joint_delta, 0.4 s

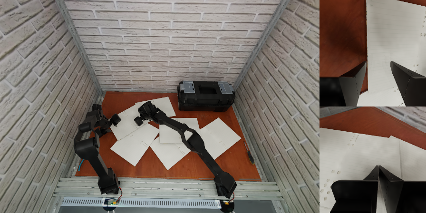R joints 46 152 129 -15 0 -3, 482 189 45, 54 56 -62, 74 -67 4, 0. L joints 20 107 69 -42 16 -21, 361 382 36, 25 -20 -95, 59 -75 31, 46. Camera -122 52 890, 63 0 -78, 1 -100 1

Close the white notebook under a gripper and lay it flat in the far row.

R501508495510505504500 L500507491516500500501
